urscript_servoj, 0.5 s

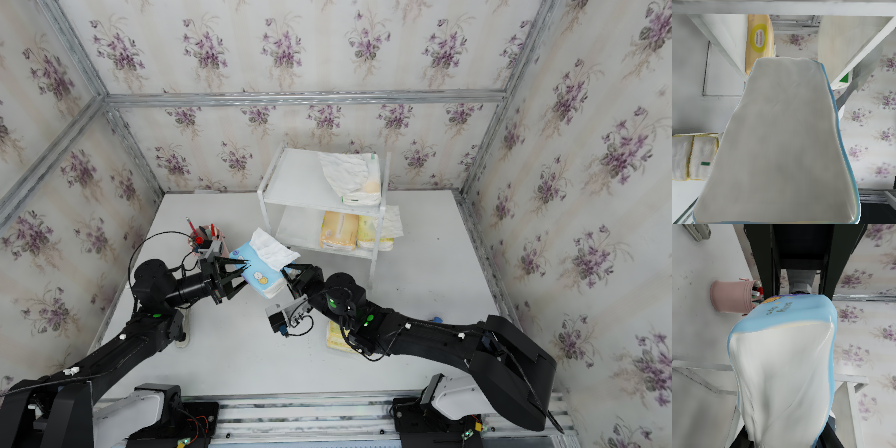R joints 55 78 37 34 5 -89, 252 41 239, 63 77 -11, 7 9 99, 31. L joints -5 64 22 42 63 -91, 260 127 239, 37 -93 -1, 2 0 100, 39. Camera -133 -61 870, 64 -2 -77, -2 -100 1
servoj([0.9655, 1.3582, 0.6422, 0.5996, 0.0788, -1.5581]) # right
rq_move(172) # right
servoj([-0.0919, 1.1219, 0.3800, 0.7272, 1.1016, -1.5843]) # left
rq_move(147) # left

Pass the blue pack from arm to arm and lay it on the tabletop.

servoj([0.9656, 1.3597, 0.6409, 0.6023, 0.0784, -1.5573]) # right
rq_move(59) # right
servoj([-0.0922, 1.1206, 0.3778, 0.7223, 1.1031, -1.5863]) # left
rq_move(163) # left
